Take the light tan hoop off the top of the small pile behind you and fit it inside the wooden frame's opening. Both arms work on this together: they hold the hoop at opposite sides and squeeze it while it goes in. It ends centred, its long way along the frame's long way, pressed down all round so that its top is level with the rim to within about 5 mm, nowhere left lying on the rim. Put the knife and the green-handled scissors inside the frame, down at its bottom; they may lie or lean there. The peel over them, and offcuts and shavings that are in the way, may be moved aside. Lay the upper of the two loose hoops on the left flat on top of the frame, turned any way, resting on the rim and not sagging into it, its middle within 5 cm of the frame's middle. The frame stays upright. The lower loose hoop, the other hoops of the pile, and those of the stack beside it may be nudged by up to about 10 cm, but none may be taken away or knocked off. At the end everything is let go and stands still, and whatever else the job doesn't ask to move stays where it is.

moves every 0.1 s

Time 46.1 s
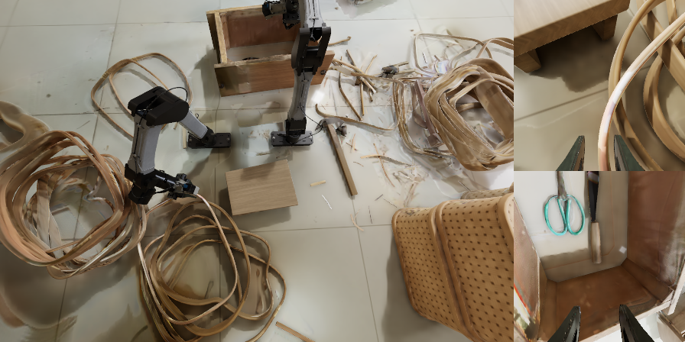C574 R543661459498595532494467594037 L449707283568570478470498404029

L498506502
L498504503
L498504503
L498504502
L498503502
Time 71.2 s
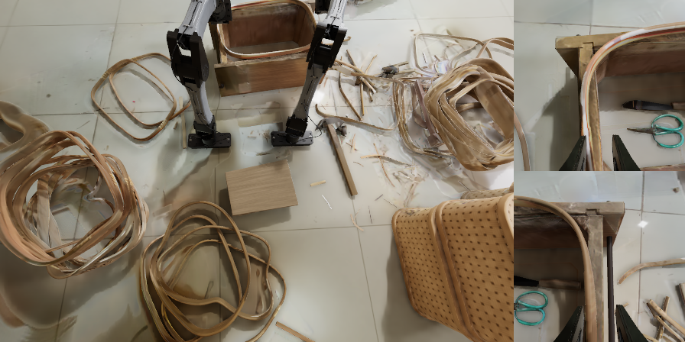C574 R579662481490582556599502516031 L472661463496581558600498509026

R494506497 L491508496499491502500
R495504497 L491508497499493502500
R495503497 L492509498498494502500
R495503497 L493509498498495502500
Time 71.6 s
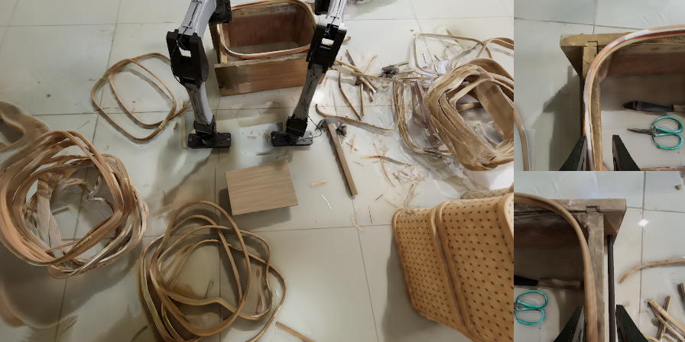C574 R578664481489582556599502516031 L471661463494581558599498513026

R495501497 L493509499498495502500
R497499497 L494508499498496502500
R499495498 L496506500499498502500
R500492498 L498505500
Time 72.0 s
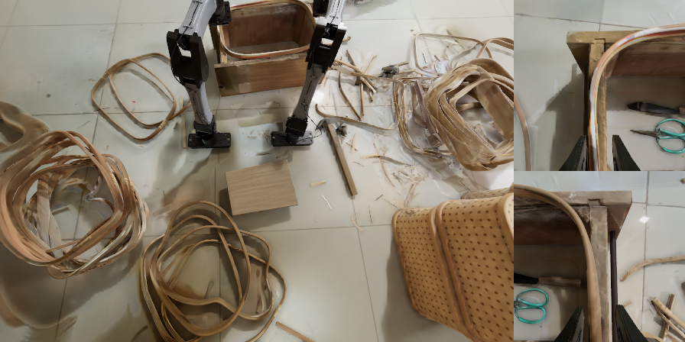C574 R578666480490584554599502516031 L470662462491582557599500516026

R500492499 L499504500
R500493499
R500495499
R500498500
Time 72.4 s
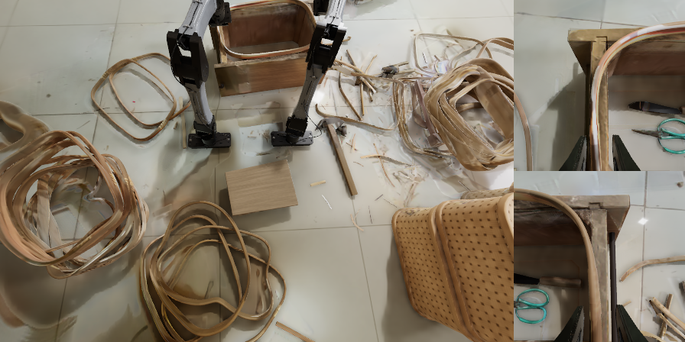C574 R577664480490583555599502515031 L470663462490582557599500516026

hold
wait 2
R497502506500498500500 L500503502500499500500
R494505512 L499507502500498500500
R491508517501496500500 L498511502499497500500
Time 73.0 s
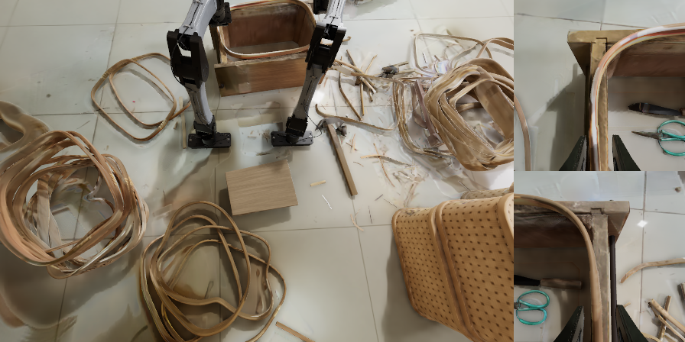C574 R576662481490582557599501516031 L470664463490581557599500517026

R490516519499495500500 L497513502499496500500
R493524520497496501500 L497512502499496500500
R495523517497496501500 L497511502499496500500
R497521512498497501500 L498512502499497500500
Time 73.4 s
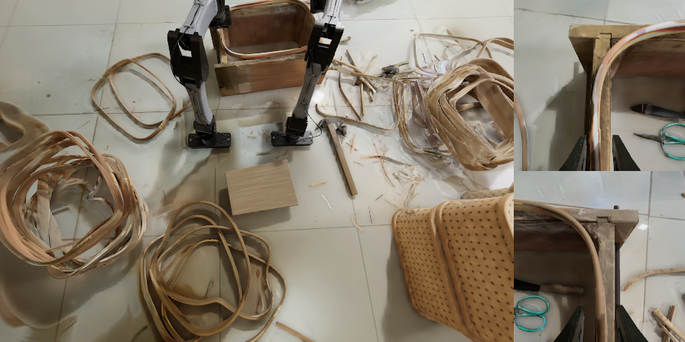C574 R574664485489582556598501519031 L469666463489581557598500520026

R497519508498497500500 L498512502
R497521506498497501500 L499514500
R497525503496498501500 L499512500
R497525502496498501500 L499510500
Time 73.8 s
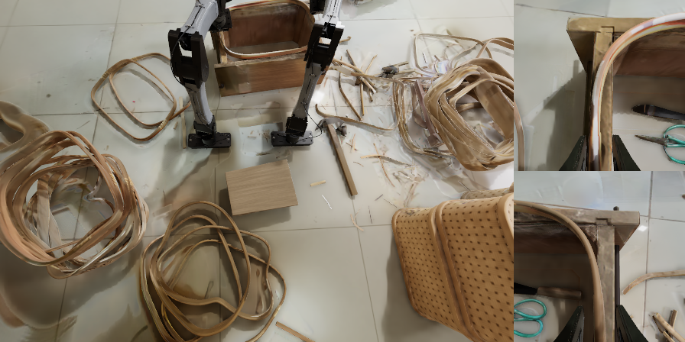C574 R575667487489581557598500519031 L469670463488582556598500520026

R497521501497498501500 L499509501
R497517500497498501500 L499506500
R497512500498498501500 L499504500
R497507500
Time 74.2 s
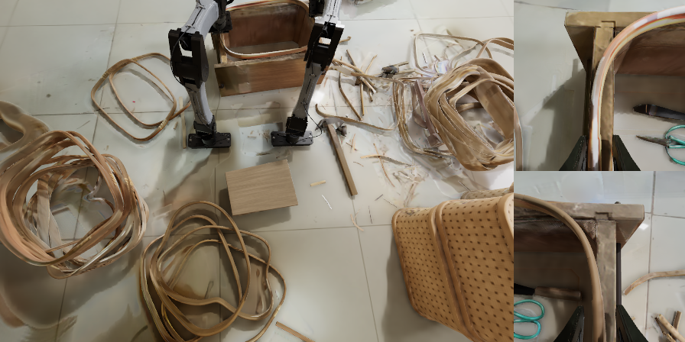C574 R575670487488582556598501519031 L469672463488582556598500520026

R497508500
R496506499
R497505500
R497504500
